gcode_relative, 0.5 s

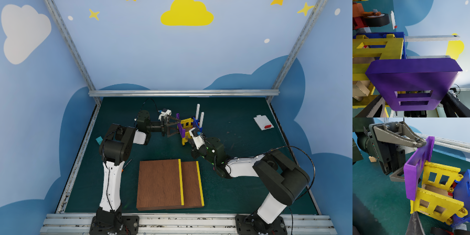R 352 -20 115, 72 60 -34, 64 -77 0, 0. L 429 34 133, 2 -100 -1, 0 -1 100, 76. Camera -126 36 892, 63 1 -78, 0 -100 -1

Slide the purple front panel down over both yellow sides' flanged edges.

T2 G91 G1 X0.2 Y-0.1 Z-34.3 A0.0 B0.0 C0.0 S34.1
